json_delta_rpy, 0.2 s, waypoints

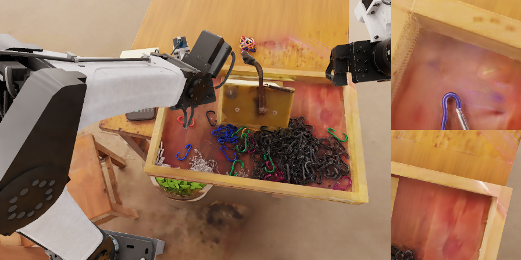R 397 -215 139, 40 10 -91, 23 -97 -1, 91. L 384 116 23, 48 19 -86, 34 -94 -1, 36. Camera 62 7 558, 38 14 -91, 16 -98 -8

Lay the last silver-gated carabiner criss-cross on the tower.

{"right": {"position": {"x": 0.0, "y": -0.1, "z": 0.0}, "grip": 0.97}, "left": {"position": {"x": -0.6, "y": -0.2, "z": -8.8}, "rotation": {"roll": 0.1, "pitch": 0.1, "yaw": -0.1}, "grip": 0.39}}
